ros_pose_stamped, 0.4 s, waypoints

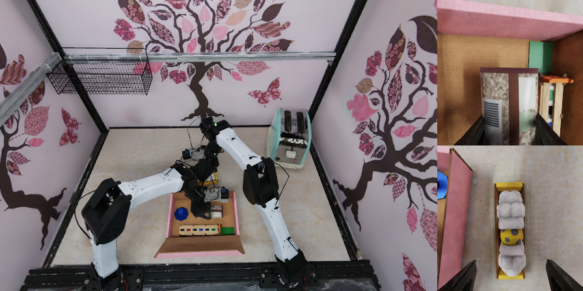R 404 -4 102, -6 37 -93, 99 17 0, 77. L 220 -27 64, -17 -37 -91, -98 -2 19, 50. Camera -143 -54 879, 65 -2 -76, -3 -100 0
right_pose: {position: {x: 0.4044, y: -0.0044, z: 0.1016}, orientation: {x: -0.632, y: -0.751, z: -0.124, w: 0.146}}
right_gripper: {position: 0.0775}
left_pose: {position: {x: 0.2200, y: -0.0268, z: 0.0641}, orientation: {x: 0.710, y: -0.674, z: 0.067, w: 0.195}}
left_gripper: {position: 0.0498}

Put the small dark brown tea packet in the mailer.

right_pose: {position: {x: 0.4023, y: 0.0010, z: 0.0669}, orientation: {x: -0.633, y: -0.750, z: -0.126, w: 0.144}}
right_gripper: {position: 0.0802}
left_pose: {position: {x: 0.2186, y: -0.0316, z: 0.0267}, orientation: {x: 0.708, y: -0.675, z: 0.073, w: 0.195}}
left_gripper: {position: 0.0382}
